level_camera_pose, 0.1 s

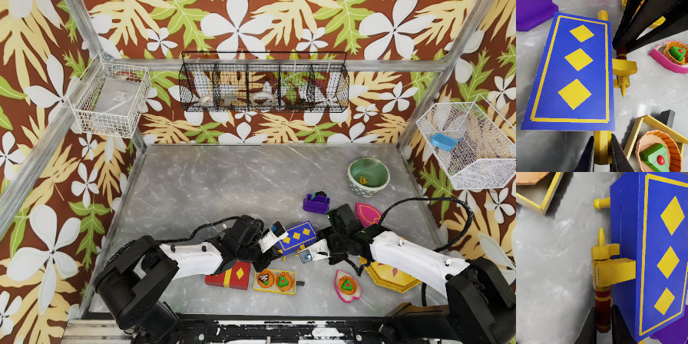R 188 832 359, -37 89 28, -34 -41 85, 12. L 59 829 338, 75 63 20, 39 -17 -91, 15. Camera 888, 0 78 63, 100 0 0
R547708340463589528466459585012 L515707334575563520539483409015

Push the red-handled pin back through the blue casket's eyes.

R546708340463589528466459585027 L515707335575563520539483409034
